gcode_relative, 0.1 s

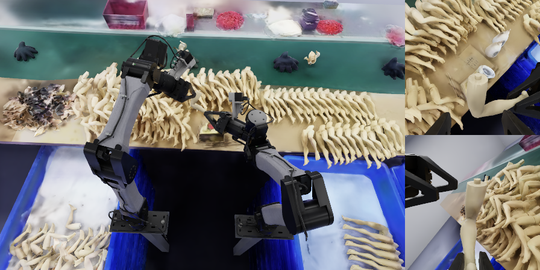R 325 -11 248, 51 86 -3, 59 -38 -71, 16. L 370 64 310, 36 -57 -74, -66 -72 24, 50. Camera -192 -5 951, 52 1 -85, 4 -100 1

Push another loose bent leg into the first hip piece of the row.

T1 G91 G1 X0.0 Y0.0 Z0.0 A0.0 B0.0 C0.0 S0.0
T2 G91 G1 X0.4 Y-0.2 Z0.0 A0.1 B-0.1 C-0.1 S50.2
